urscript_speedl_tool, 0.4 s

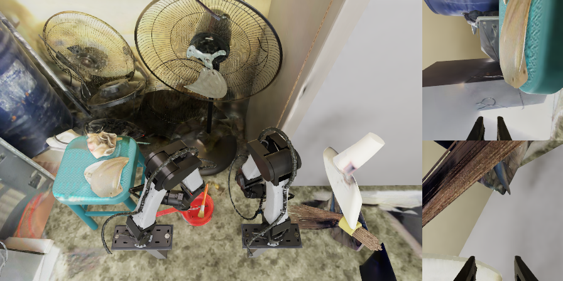R 318 939 336, 91 40 9, -29 47 83, 39. L -272 860 311, -98 10 18, 11 99 -1, 15. Camera 1386, 1 85 52, 100 -1 0

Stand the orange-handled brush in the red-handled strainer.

halt
